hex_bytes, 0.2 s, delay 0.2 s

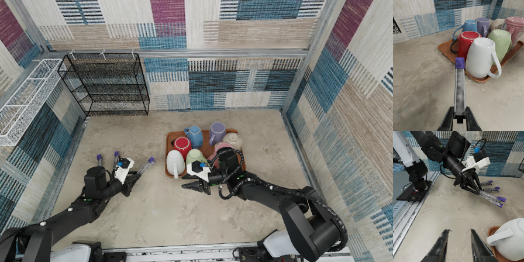R -53 716 348, -97 25 -4, -4 -2 100, 30. L -258 787 416, 56 45 70, 79 -3 -61, 16. Camera 883, -1 77 64, 100 2 0

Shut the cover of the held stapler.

7FC7FE800800800800AE674A6DA8A59BF7FE74AFFF
